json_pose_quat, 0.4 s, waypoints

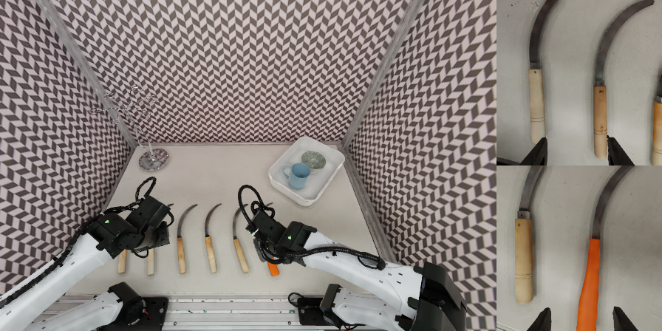R 177 -111 113, 32 16 -93, 41 -91 -1, 45. L 190 243 143, 33 10 -94, 28 -96 -1, 46. Camera -42 -58 798, 63 1 -78, 0 -100 -1
{"right": {"position": [0.177, -0.111, 0.113], "rotation": [0.045, -0.961, -0.207, -0.176], "gripper": 0.045}, "left": {"position": [0.190, 0.243, 0.143], "rotation": [0.028, -0.974, -0.140, -0.173], "gripper": 0.046}}

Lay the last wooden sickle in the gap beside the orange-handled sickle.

{"right": {"position": [0.176, -0.177, 0.141], "rotation": [0.032, -0.968, -0.180, -0.169], "gripper": 0.046}}
